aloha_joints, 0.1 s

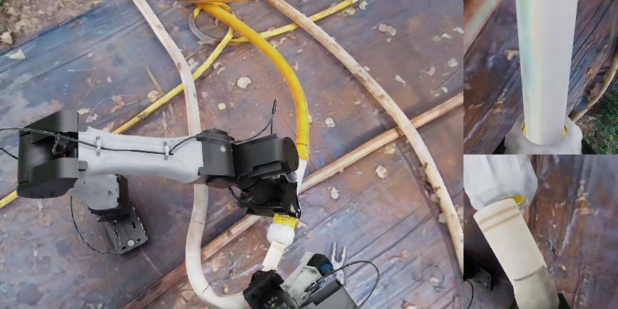R joints 7 73 57 -69 -29 -4, 204 -88 153, 2 49 -87, 21 -85 -48, 25. L joints -21 83 53 -26 23 -78, 309 4 130, 34 -55 -77, 64 -46 61, 46. Camera 150 -75 1003, 13 25 -96, 89 -45 0
[-0.373, 1.452, 0.930, -0.462, 0.399, -1.355, 0.50, 0.118, 1.275, 1.001, -1.203, -0.510, -0.064, 0.27]

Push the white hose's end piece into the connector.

[-0.376, 1.443, 0.922, -0.448, 0.375, -1.350, 0.00, 0.058, 1.145, 0.832, -1.089, -0.570, -0.080, 0.00]
